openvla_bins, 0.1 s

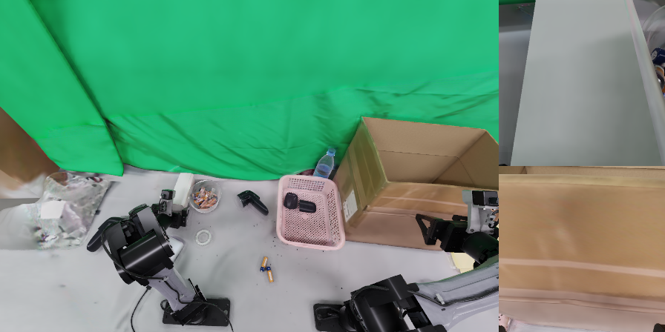R 481 133 553, 1 -33 95, 100 4 0, 92. L -289 164 877, 18 -35 92, 98 17 -13, 90. Camera 817, 1 -63 -78

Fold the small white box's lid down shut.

128 128 128 128 128 128 255 128 128 128 127 128 127 253
